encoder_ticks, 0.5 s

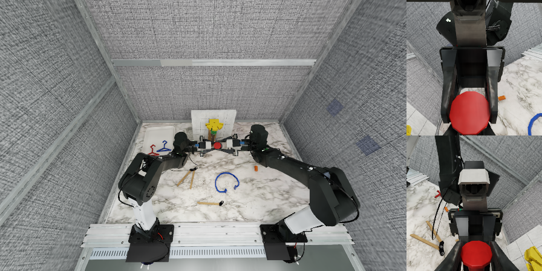R joints 22 94 58 24 -65 -42, 324 -5 264, 4 99 -9, 85 1 52, 33. L joints -23 109 55 62 68 23, 339 -8 240, -2 -100 7, -85 -2 -53, 19. Camera -57 67 796, 64 0 -77, 0 -100 0
2301,3114,2705,2325,1311,1572,33,1786,3284,2679,2756,2817,2312,19

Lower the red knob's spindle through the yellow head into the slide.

2300,3114,2707,2321,1307,1564,46,1786,3286,2679,2761,2824,2309,0
